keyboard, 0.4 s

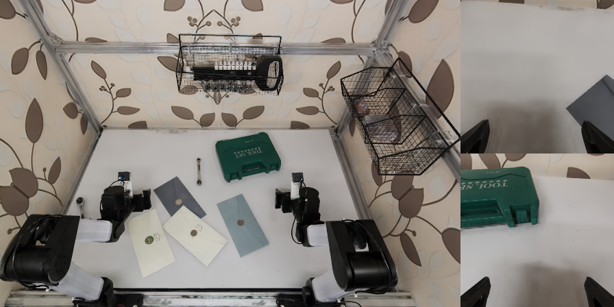R 224 824 492, -8 46 88, 100 -1 9, 93. L -352 838 492, 0 55 84, 100 -4 2, 93. Camera 887, 0 78 63, 100 0 0

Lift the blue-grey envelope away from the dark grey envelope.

R> a7 f1 s5 k4 q2 x44 L> d31 r3 s15 k4 e1 l6 x44
